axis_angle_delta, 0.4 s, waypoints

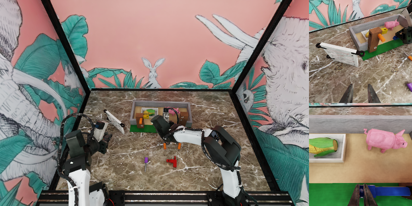R 408 -3 68, 78 -3 -63, -4 -100 -1, 8. L 253 289 193, 79 -37 -49, -42 -91 0, 23. Camera -106 61 884, 64 0 -77, 1 -100 1

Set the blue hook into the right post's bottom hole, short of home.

right position: 0.0 -1.2 -0.1; rotation: -0.59 0.52 -0.62 1.1; gripper: 0.6
left rotation: 0.71 -0.08 -0.70 0.1; gripper: 2.4
